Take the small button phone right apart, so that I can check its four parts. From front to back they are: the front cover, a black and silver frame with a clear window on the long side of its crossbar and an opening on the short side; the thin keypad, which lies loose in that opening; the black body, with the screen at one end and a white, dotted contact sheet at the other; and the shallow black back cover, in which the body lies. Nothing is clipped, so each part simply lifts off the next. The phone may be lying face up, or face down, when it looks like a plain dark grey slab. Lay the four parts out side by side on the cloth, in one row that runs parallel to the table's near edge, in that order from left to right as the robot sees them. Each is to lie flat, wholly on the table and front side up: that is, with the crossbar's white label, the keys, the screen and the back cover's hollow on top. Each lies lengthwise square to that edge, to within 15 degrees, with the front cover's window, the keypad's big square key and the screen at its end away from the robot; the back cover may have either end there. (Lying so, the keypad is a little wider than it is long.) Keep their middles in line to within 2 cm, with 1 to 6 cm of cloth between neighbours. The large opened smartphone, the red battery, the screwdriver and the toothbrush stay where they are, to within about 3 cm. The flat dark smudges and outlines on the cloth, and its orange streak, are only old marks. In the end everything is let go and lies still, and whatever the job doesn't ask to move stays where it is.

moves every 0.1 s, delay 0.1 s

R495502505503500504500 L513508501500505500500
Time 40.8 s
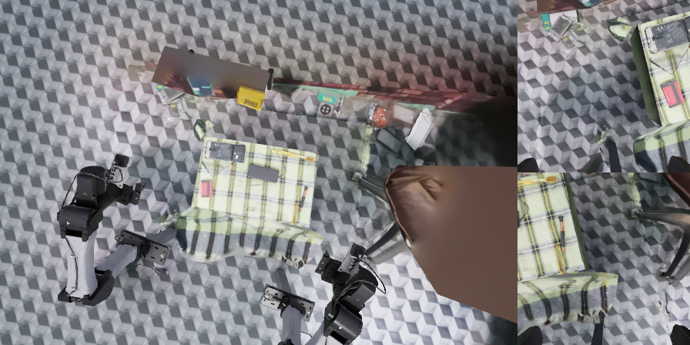C587 R566758194515588545593502464092 L402759257518589543592500461092

R489505510506500509500 L526515502500511500500
R484507515509501513500 L537521503500515500500
R481505519512501515500 L541521505502517500500
R480500521514502515500 L542520507503517499500
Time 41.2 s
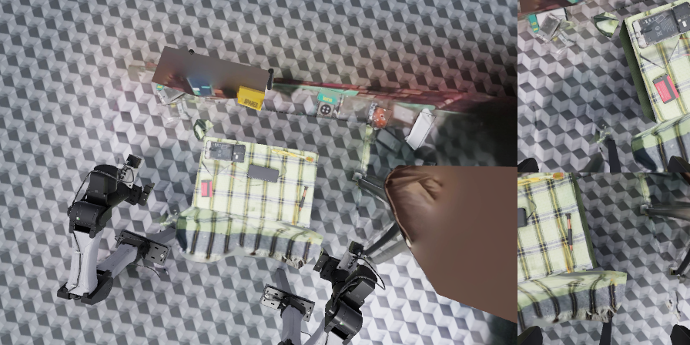C587 R564762196509589545593510463092 L410764256522590538588499452092

R479497521516502515500 L542520509503518499500
R483493516514501511500 L530513509503513499500
R481492517514500511500 L531514508502513499494
R480492519514500512500 L535516506502515498494
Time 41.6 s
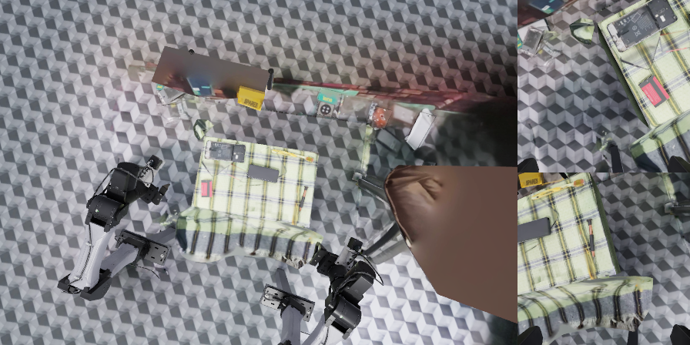C587 R560765200499585552589524462092 L420770258527590536580500440091

R477495520515500514500 L543521505501519498500
R476496521516500516500 L546524505501520498500
R476494522517501516500 L547523505501520498500
R476492523517500516500 L548522504501521497500
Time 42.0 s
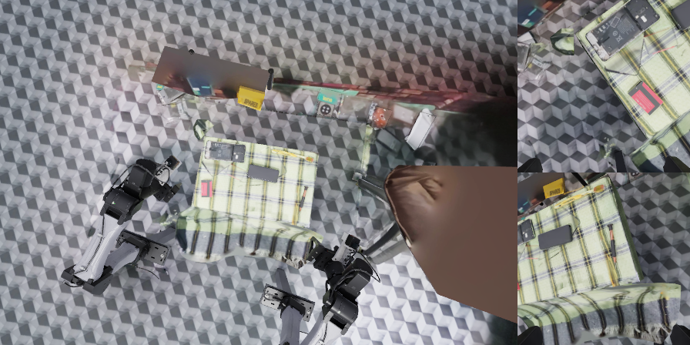C587 R555768204489580559584539463092 L430777259531590531570501428087

R476491523517500516500 L549521504501521497495
R476490523517500516500 L548522504501521497495
R476490523518500516500 L548523502500521497500
R481487518515500511500 L535515501500516497500
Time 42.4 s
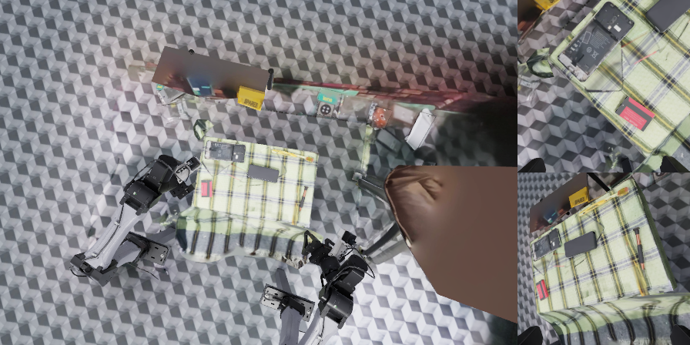C587 R549771209479572567576554466092 L443785261536590525555501417082

R482485518515500511500 L535514500500516497500
R482485519516500512500 L539514501501517496500
R479489519517499514500 L547517501501520496500
R483488515514499511500 L538510501501516496500
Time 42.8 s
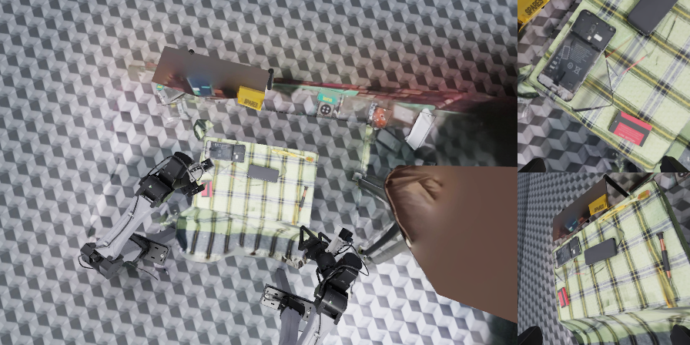C587 R545772214473563573569565469092 L452792261538591519543501410082

R483485517515499511500 L539507503502516495500
R482483518516499512500 L542504504502517494500
R478486519517499514500 L550509504502520494500
R477487519517499515500 L552515501500522495494
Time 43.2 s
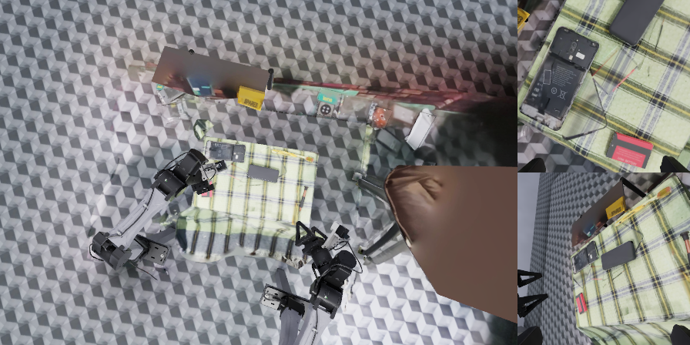C587 R541775218468554578560575473092 L462798262540590514531501405082

R478484521518499515500 L551517500500522496494
R479481521519499514500 L550515500500522496500
R480479521520499514500 L550515500500522495500
R480479521520499514500 L550516498500523496500
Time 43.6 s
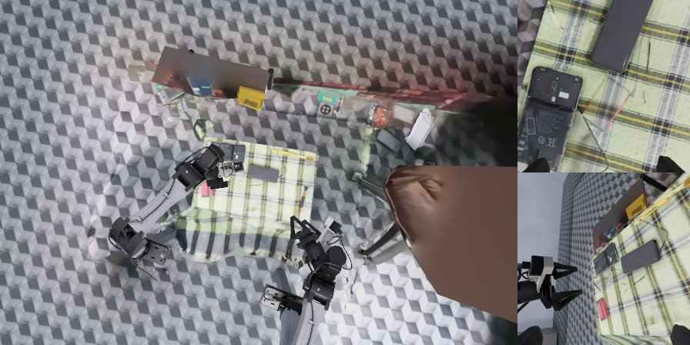C587 R535779222462542583548585479092 L475806264542590506513501401077

R480479520520500515500 L548518497499523496500
R481479520520500515500 L546518494498522497495
R484481519518500514500 L539518491497520498495
R487481518516500512500 L531516488496518500500
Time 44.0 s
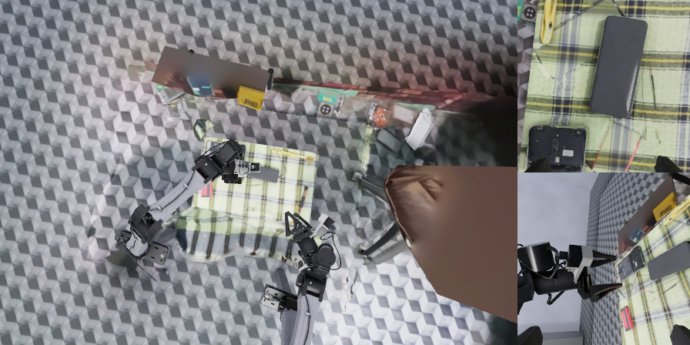C587 R529780227458526587534593489092 L490812267545589500494504400074

R491479515515501509500 L524514487495516500500
R493480512514501507500 L519512486495514501500
R493483511513502507500 L511509485494510501500
R493486511512502507500 L505506484494507501500
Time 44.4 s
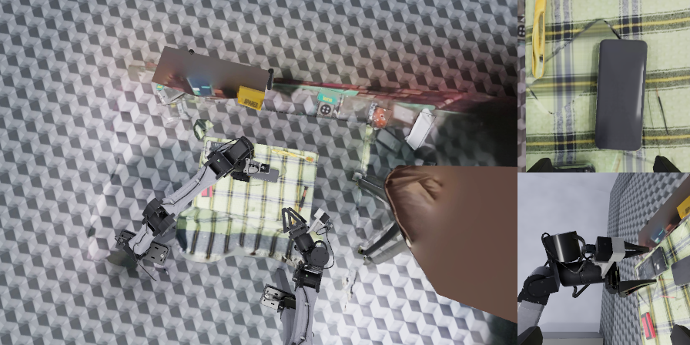C587 R526779231455514588524597496092 L497816268546589496482505402073

R493488510512502507500 L502504484494505501500
R494487509511502506500 L502503486495505500500
R494486508511502506500 L503503487495504500500
R494484508511502506500 L503503487495504500500
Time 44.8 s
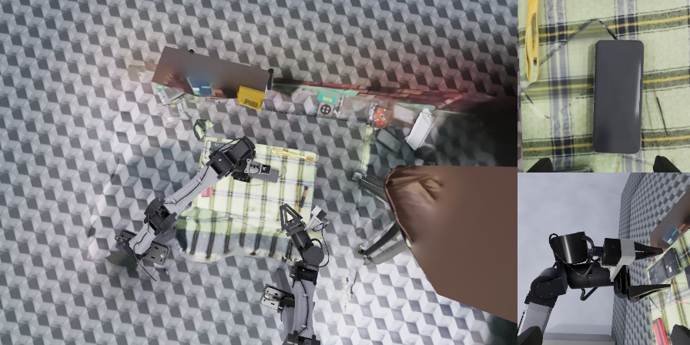C587 R523780234455507589518598501092 L498816268545589494480504402073

R495486507511503506500 L503503488495503500500
R497487505509503504500 L502502491496503500500
R499487502508502502500 L501502496
R501486501507502501500
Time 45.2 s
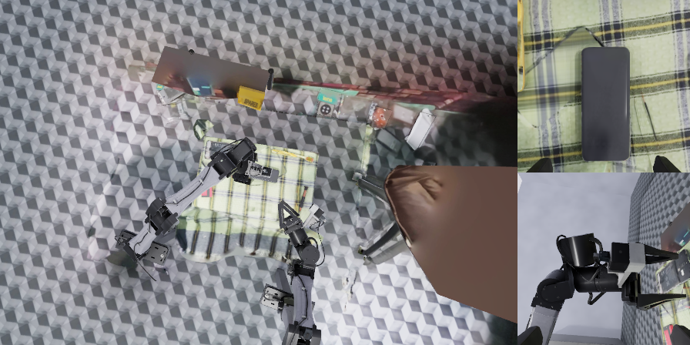C587 R522780236455501590513599505092 L499817265545589490477501403073

R501488501506502501500
R501491501505501501500
R500492501504501500500 L499499502
R500495500503501500500 L499500502
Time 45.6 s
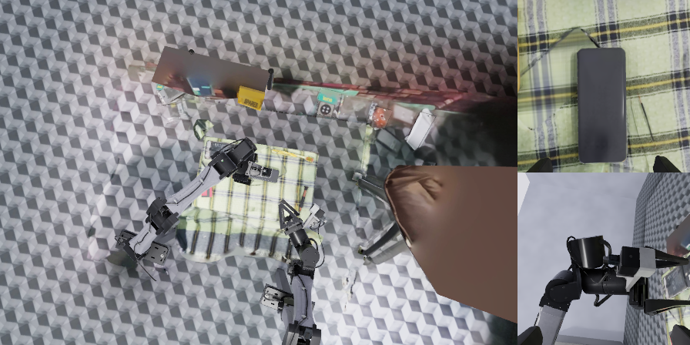C587 R522778236456498590512599508092 L499817264545588488476500403072

R500496500 L499500502
R499498500 L499500502
hold
hold
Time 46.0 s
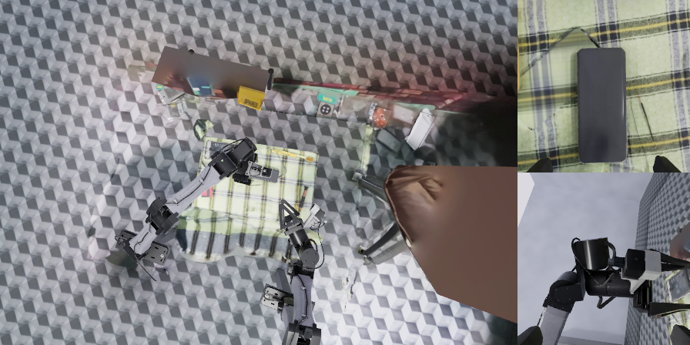C587 R522777236457496590512599511092 L499817264545588488476500403072

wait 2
L505512499
L509521498500501501500
L509523499
L512526498
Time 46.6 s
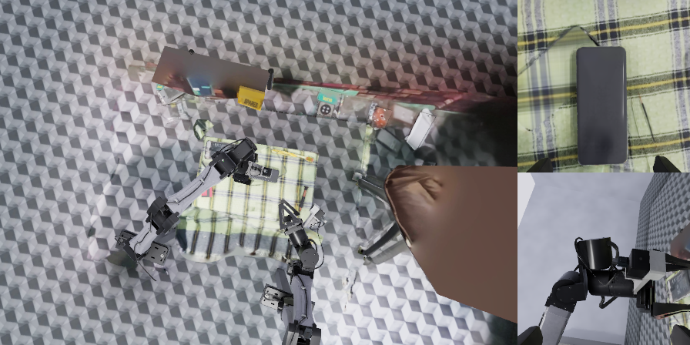C587 R522777236457496590513599511092 L499819264544589488476498403072

L514520498
L515516499503501498500
L514515499503501498500
L511515500
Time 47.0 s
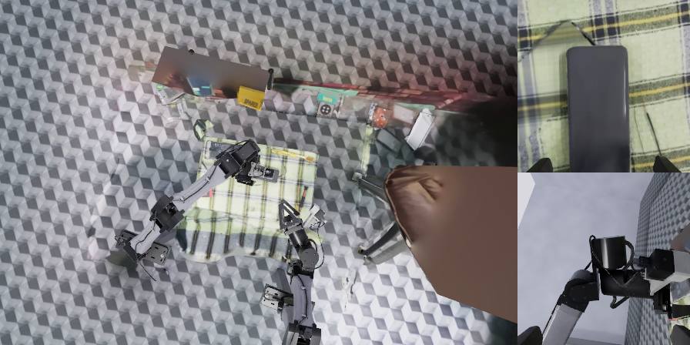C587 R522777236457496590513599511092 L501825263544589487474498403072

L508513500
L506510500
L505508499
L505506499
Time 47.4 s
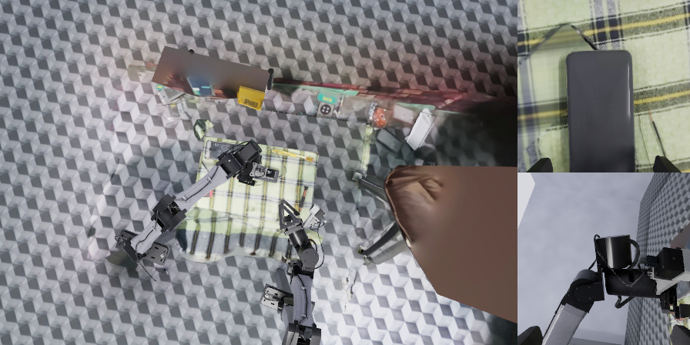C587 R522777236457496590513599511092 L502827263544589487474499404072

L506509499
L507512498
L505512498
L504513498
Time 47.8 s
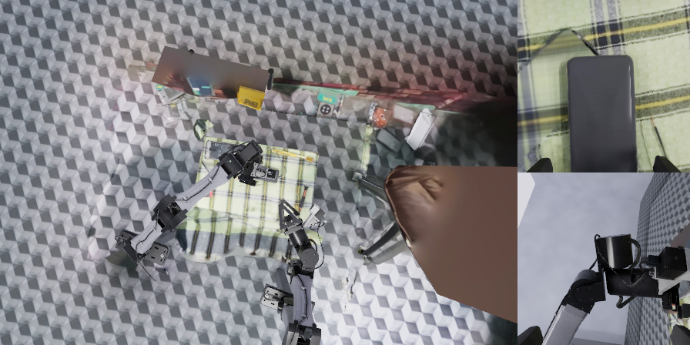C587 R522777236457496590513599511092 L504828263545588487473500404072

L504513499
L503513499
L502512499
L501510499
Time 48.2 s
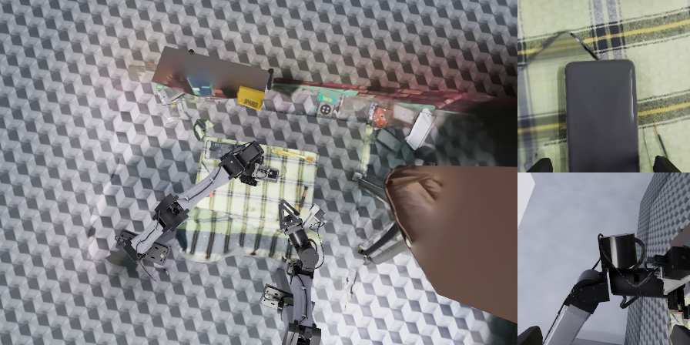C587 R522777236457496590513599511092 L505829263545588487473500404072

L501507500
L501507500
L501507500
L500506500
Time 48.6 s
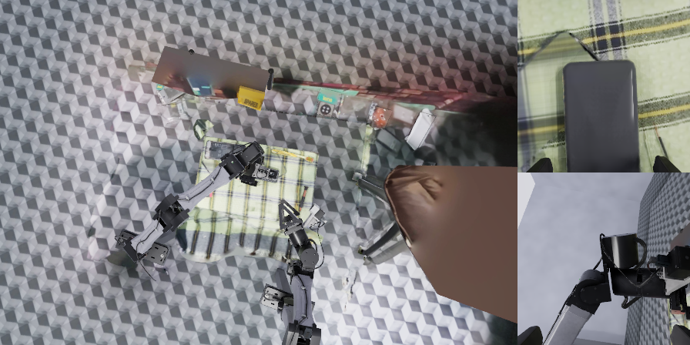C587 R522777236457496590512599511092 L505830263545588487473500404072

L499506500
L498504500
L499502501
hold
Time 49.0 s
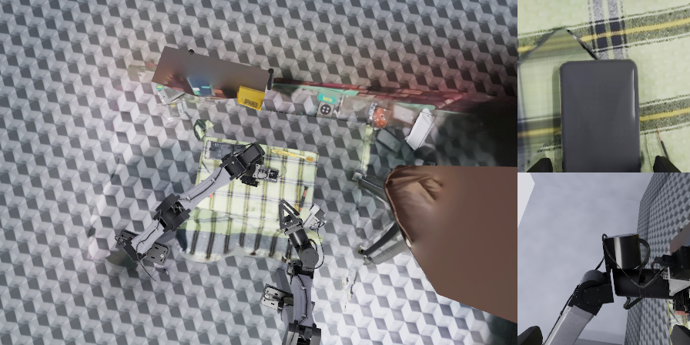C587 R522777236457496590512599510092 L505831263544589488474500403072

hold
hold
L500499500500500500495
L500499500500500500495
L500499500500500500494
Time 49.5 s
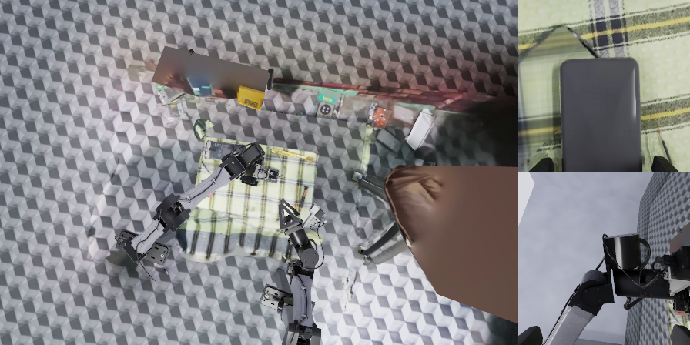C587 R522777236457496590512599510092 L505832263544589488474500403069

L500499500500500500494
L500499500500500500494
L500499500500500500494
L500499500500500500494
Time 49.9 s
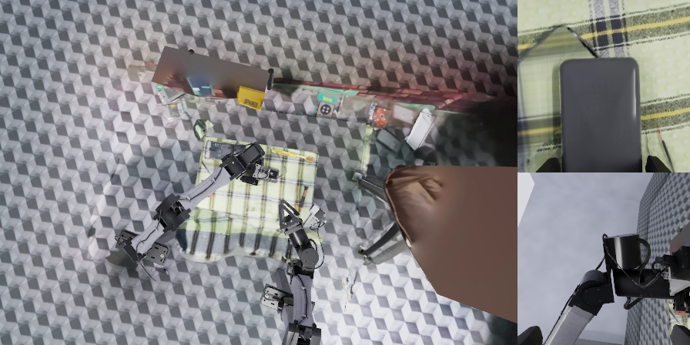C587 R522777236457496590512599510092 L505832263544589488474500403061

L500499500500500500494
L500499500500500500494
L500499500500500500494
L500499500500500500494
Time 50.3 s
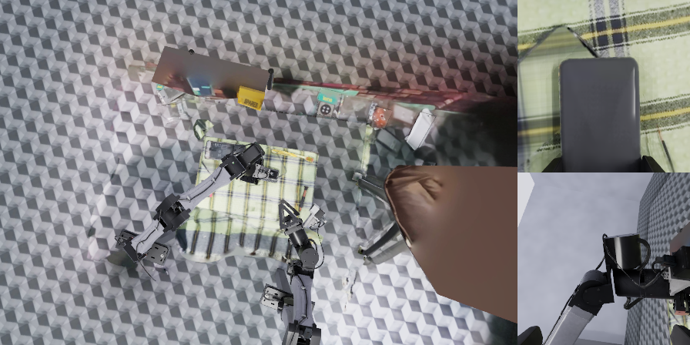C587 R522777236457496590512599510092 L505832263544589488474500403055

L500499500500500500495
L500499500500500500507
hold
hold
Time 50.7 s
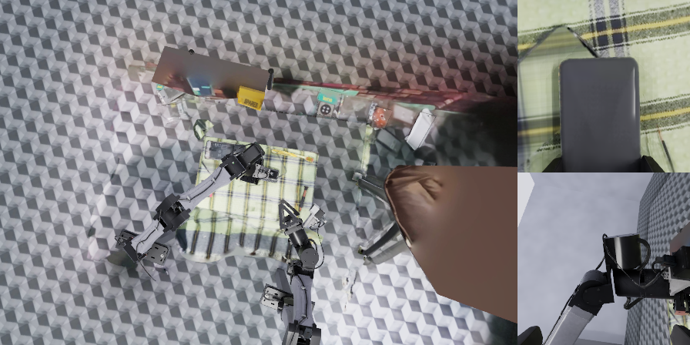C587 R522777236457496590512599510092 L505832263544589488474500403054

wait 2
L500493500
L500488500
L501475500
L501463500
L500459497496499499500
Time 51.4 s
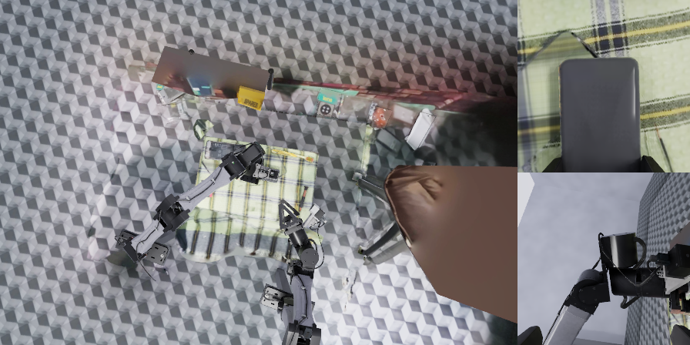C587 R522777236457496590512599510092 L506828263545589488474500403054

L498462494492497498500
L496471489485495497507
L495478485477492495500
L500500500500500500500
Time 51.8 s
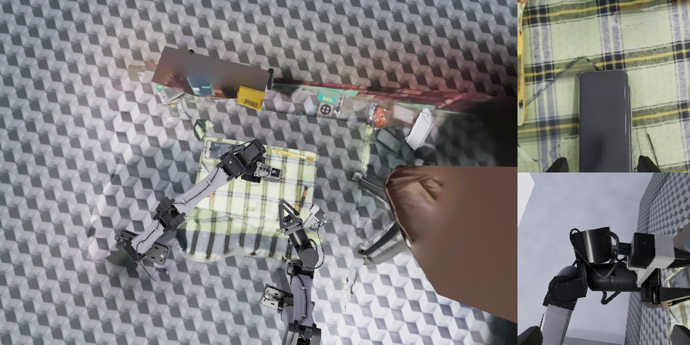C587 R522777236457496590512599510092 L507817263548587487477498403050

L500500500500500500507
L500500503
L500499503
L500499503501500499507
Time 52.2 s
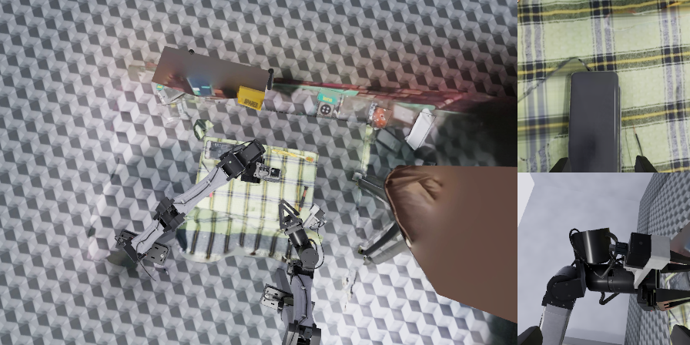C587 R522777236457496590512599510092 L507816262548587485478495403047

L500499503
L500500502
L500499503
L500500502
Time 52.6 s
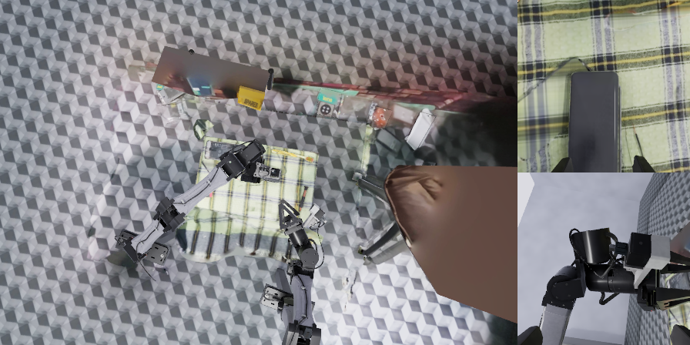C587 R522777236457496590512599510092 L507816262548587485478495403044

L498507506499502503529
L496514509497503507529
L494522508497503509515
L485523499496502510500
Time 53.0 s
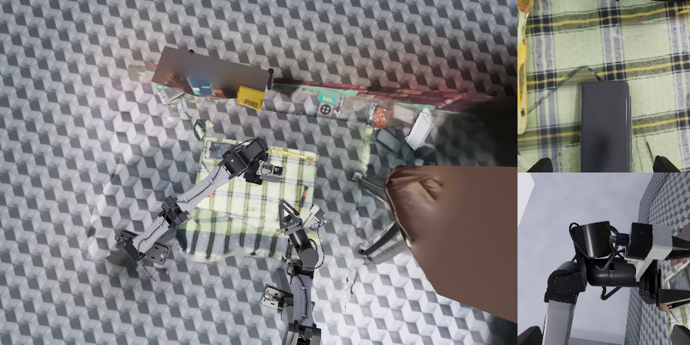C587 R522777236457496590512599510092 L511817265549586486477498403072

L477517492494501511500
L484502496497500506500
L490497500
L492496502
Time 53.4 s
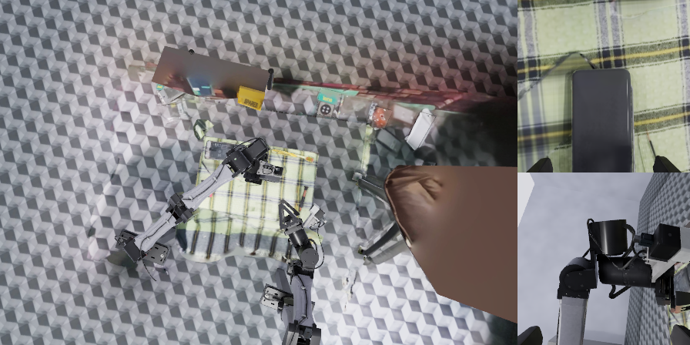C587 R522777236457496590512599510092 L508823263543589483476493403072

L492496502
L493496502
L494496502
L496495501
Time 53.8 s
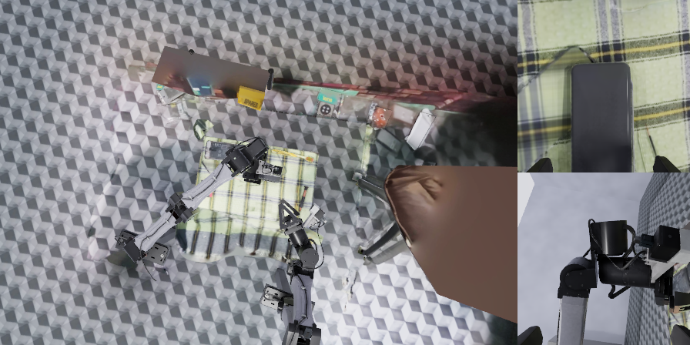C587 R522777236457496590512599510092 L507823264541589482476492403072

L499495499
L500494499
L503489500
L503487501502501497500
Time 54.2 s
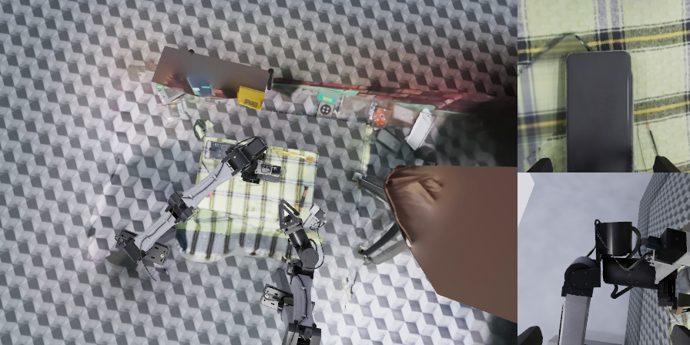C587 R522777236457496590512599510092 L505825264539590481477489403072

L504488501502501497500
L503492500
L503497500
L503498500
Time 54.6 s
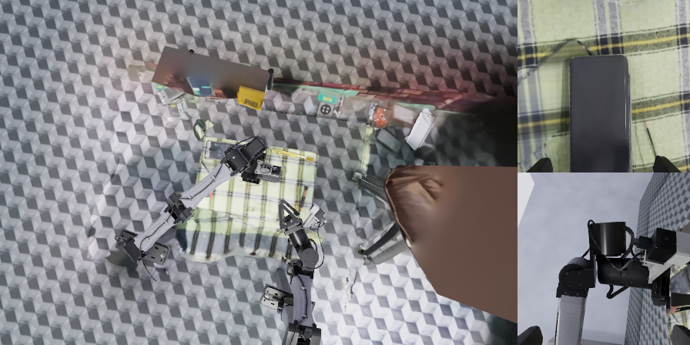C587 R522777236457496590512599510092 L506823264540590482476491403072

L503498500
L501502499
L499507498
L498510497498500502500
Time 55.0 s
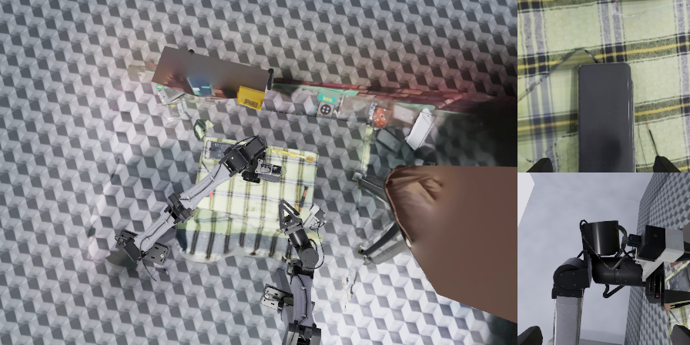C587 R522777236457496590512599510092 L507820265543589484476494403072

L499510497498500502500
L499510498
L499510498
L499509498
L499509498
L496510499496499498500
L492511501494499494500
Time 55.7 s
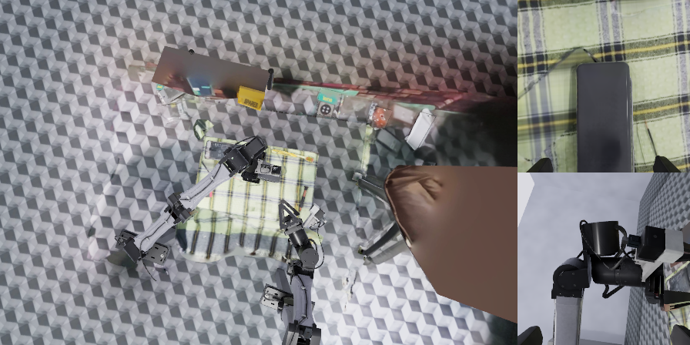C587 R522777236457496590512599510092 L506821264542589482476492403072

L492502503494499488500
L502474515500498477500
L509471516502498476500
L515476512502499477500
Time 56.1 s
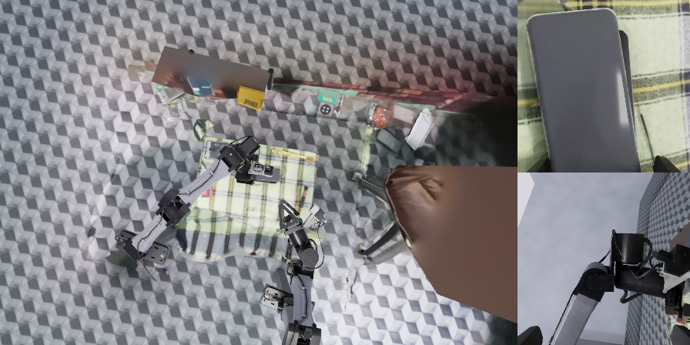C587 R522777236457496590512599510092 L499832261541587472478480405072

L521481508503500481500
L522484505504500486500
L520487502504500490500
L517489501503500492500
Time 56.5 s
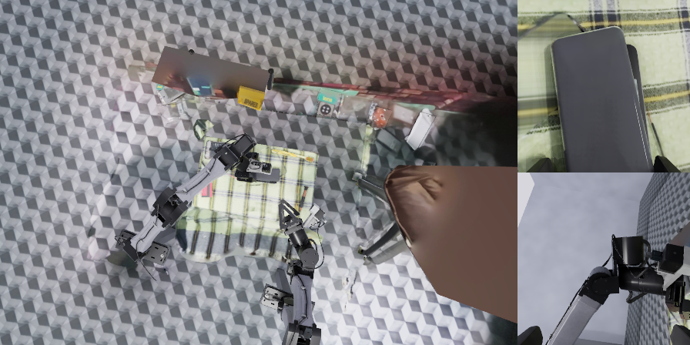C587 R522777236457496590512599510092 L501832263552581473476483404072

L513490499502500493500
L512490498501500494500
L510490497500500495500
L510488497500500495500
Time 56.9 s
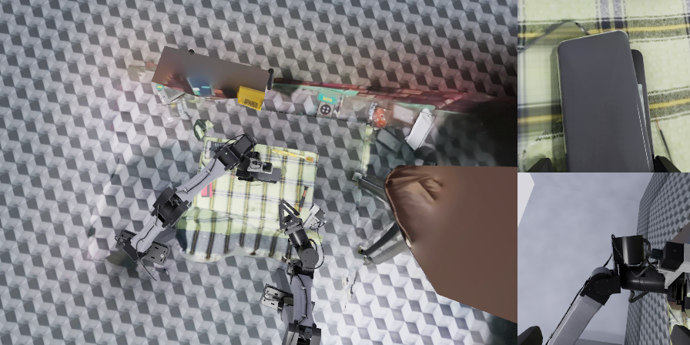C587 R522777236457496590512599510092 L503832264554580474477485404072

L512491496501500495500
L513493496501500495500
L512494496501501496500
L511496496500501497500
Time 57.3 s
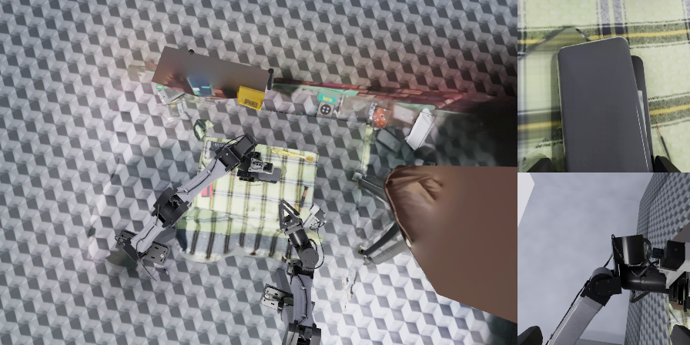C587 R522777236457496590512599510092 L504832264555580475476486404072

L510498496500500497500
L510498497500500497500
L509498498500500497500
L507499498
